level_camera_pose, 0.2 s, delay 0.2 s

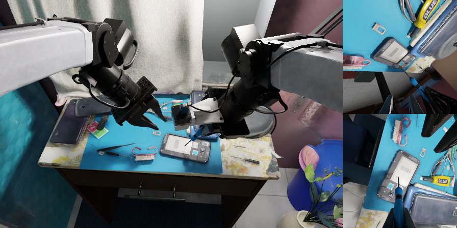R 65 441 295, -41 90 10, -22 -21 95, 12. L -38 434 315, 57 82 -7, 71 -44 54, 23. Camera 546, -2 79 61, 100 2 0
R516610324459590510478479595012 L490608329557582493571456554023

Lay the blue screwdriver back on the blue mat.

R515605323440578517501479598000 L492599328566574484540484590032
